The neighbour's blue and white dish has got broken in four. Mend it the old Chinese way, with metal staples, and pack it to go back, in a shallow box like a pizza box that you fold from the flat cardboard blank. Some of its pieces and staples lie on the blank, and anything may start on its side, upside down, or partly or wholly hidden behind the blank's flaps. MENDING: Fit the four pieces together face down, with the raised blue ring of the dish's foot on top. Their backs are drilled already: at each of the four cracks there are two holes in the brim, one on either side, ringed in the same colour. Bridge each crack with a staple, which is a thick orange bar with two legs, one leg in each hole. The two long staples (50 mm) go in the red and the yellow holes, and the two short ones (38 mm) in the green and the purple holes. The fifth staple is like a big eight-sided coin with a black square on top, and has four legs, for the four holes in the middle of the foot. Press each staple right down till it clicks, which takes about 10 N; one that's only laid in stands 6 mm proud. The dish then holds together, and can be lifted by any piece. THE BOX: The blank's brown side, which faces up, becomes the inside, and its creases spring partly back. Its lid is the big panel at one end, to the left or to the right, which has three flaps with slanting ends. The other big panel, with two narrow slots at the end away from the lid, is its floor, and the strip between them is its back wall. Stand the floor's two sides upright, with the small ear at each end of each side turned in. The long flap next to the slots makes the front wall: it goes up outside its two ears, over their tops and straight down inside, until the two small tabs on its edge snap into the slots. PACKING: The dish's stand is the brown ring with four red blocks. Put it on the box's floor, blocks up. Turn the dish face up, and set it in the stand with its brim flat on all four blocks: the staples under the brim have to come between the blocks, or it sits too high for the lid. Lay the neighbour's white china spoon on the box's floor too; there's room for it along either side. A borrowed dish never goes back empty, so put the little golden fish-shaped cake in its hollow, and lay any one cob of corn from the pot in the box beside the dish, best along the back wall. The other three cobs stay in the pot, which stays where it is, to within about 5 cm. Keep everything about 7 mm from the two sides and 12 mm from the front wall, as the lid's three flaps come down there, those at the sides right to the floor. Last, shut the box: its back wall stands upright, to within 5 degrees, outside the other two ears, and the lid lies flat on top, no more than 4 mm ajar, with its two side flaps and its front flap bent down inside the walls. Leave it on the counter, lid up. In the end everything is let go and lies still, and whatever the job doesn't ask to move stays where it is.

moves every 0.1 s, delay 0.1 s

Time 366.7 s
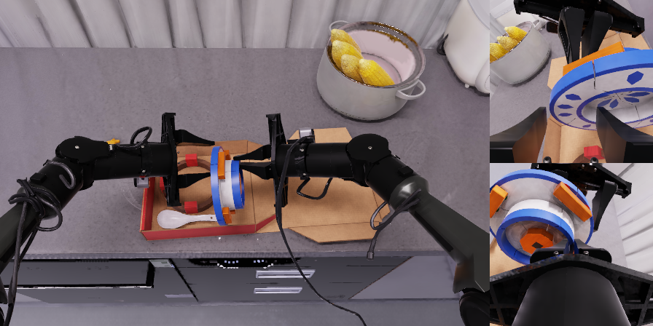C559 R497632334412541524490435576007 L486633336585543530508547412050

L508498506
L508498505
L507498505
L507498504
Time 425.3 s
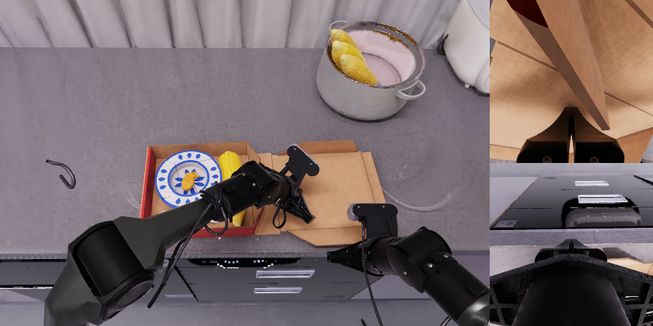C559 R558668299498597526400498500000 L530673337541585533437500578000

R499508513 L480547482490500512500
R499506516 L480547482490500513500
R500501518498500498500 L480547482490500512500
R499497520 L480547482490500512500
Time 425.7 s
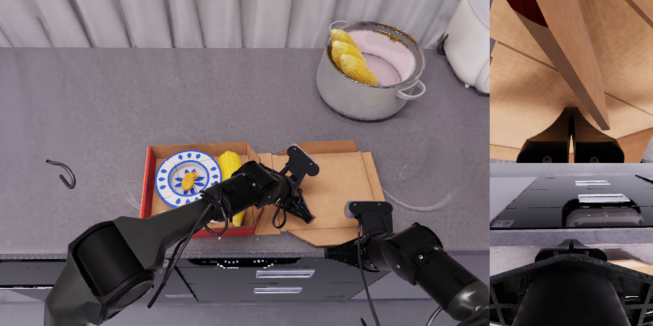C559 R558670302498597525400498500000 L530673337541585533437500578000

R498491522500500499500 L480547482490500513500
R498486524 L480547482490500513500
R498485528 L480547482490500512500
R499488528 L480547482490500512500
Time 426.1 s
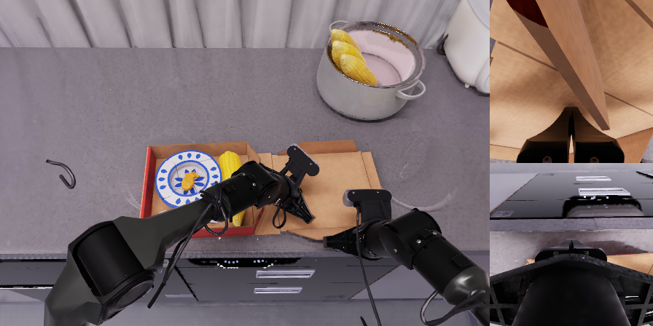C559 R558665308499597526400499501000 L530673337541585533437500578000

R499494526 L480547482490500512500
R500497525 L480547482490500513500
R501502524 L480547482490500513500
R501507522497500499500 L480547482490500512500
